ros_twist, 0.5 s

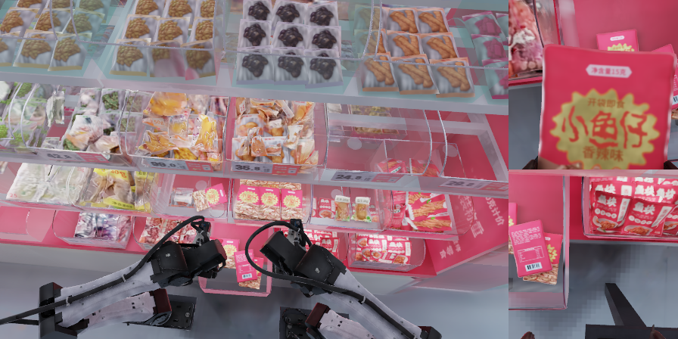R 143 -137 300, 41 1 -91, 6 -100 2, 66. L 143 123 232, 43 -5 -90, -10 -100 0, 71. Camera -89 -35 1065, 57 3 -82, 9 -100 2

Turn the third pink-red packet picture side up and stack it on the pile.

right_twist: {linear: {x: -0.009, y: 0.079, z: -0.078}, angular: {x: -0.07, y: 0.06, z: 0.01}}
right_gripper: {position: 0.066}
left_twist: {linear: {x: -0.001, y: 0.122, z: 0.034}, angular: {x: 0.05, y: 0.07, z: -0.06}}
left_gripper: {position: 0.070}
